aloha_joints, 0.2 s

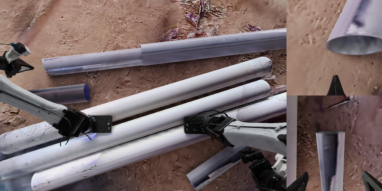R joints -143 89 46 -54 -9 -84, -146 -397 109, 21 -5 -98, -85 -51 -15, 95. L joints 59 144 110 -73 21 115, 259 562 47, 16 -42 -89, -82 -57 12, 0. Camera 18 32 687, 18 -2 -98, 1 -100 2
[1.022, 2.510, 1.913, -1.270, 0.368, 2.014, 0.00, -2.498, 1.562, 0.801, -0.943, -0.160, -1.466, 1.00]

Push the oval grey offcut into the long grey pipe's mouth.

[1.022, 2.532, 1.921, -1.264, 0.375, 2.018, 0.00, -2.504, 1.576, 0.792, -0.947, -0.186, -1.486, 1.00]
